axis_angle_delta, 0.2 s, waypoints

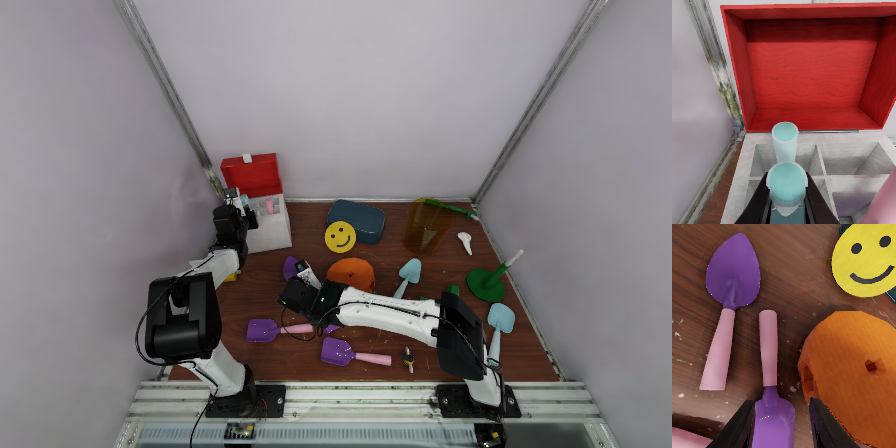R 261 119 108, 62 7 -79, 40 -88 24, 37. L 524 386 201, 95 17 -25, 18 -98 0, 24. Camera -49 63 800, 64 1 -77, 0 -100 -1

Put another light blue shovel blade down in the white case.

right position: 0.0 -0.1 0.1; gripper: 3.8
left position: 0.0 0.2 -1.6; rotation: -0.77 0.57 -0.30 0.4; gripper: 0.0
